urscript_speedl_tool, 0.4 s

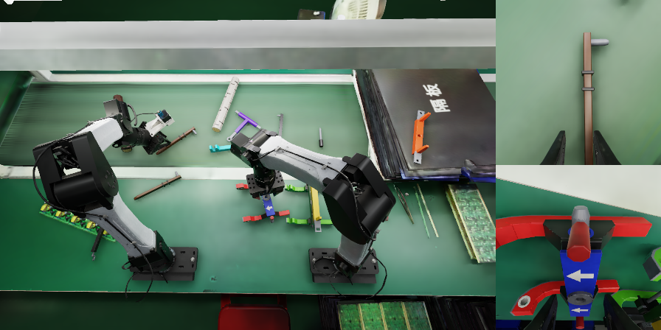R 48 708 190, 10 97 -23, 98 -4 22, 47. L -317 738 407, 39 85 36, 63 4 -77, 28. Camera 773, -1 92 38, 100 2 0

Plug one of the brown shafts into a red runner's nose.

speedl(in_tool([-0.005, 0.006, 0.026, -0.02, -0.04, 0.00]), a=5) # right
rq_move(131) # right
speedl(in_tool([-0.007, 0.005, 0.025, -0.02, -0.01, -0.01]), a=5) # left
rq_move(178) # left
